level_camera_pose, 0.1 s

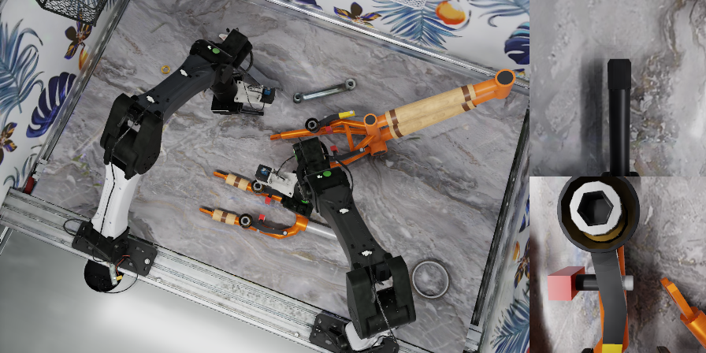R 68 1123 242, -28 96 10, 37 1 93, 38. L -68 1147 472, 21 98 -8, -13 -5 -99, 11. Camera 1181, 0 97 25, 100 0 0
R517781310472596510537501593038 L483787368521598492487495401011

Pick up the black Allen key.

R518775309472595511537500593038 L478777360523597497485500401000
